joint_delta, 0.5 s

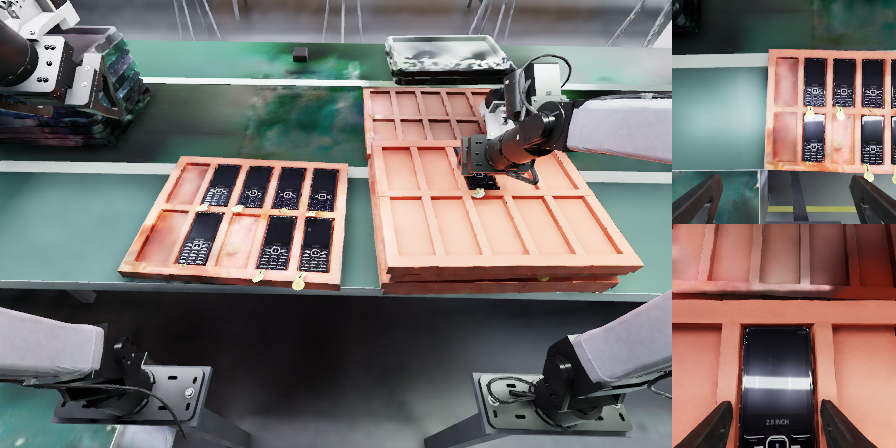R joints 7 89 59 -21 4 4, 406 -268 115, 62 2 -79, 3 -100 0, 66. L joints 12 77 99 -84 6 11, 280 353 305, 47 0 -88, -1 -100 0, 92. Camera -98 8 544, 62 1 -78, 2 -100 0

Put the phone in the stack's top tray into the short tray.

R500502499506500500448
